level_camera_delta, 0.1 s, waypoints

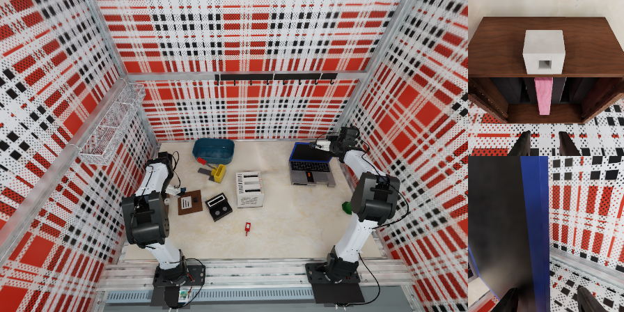R 481 716 696, 4 61 79, 4 -79 61, 51. L -362 774 422, -50 86 -6, 14 2 -99, 24. Camera 896, 0 76 65, 100 0 0

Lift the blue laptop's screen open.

R497485508504502499499 L500500499499500500499
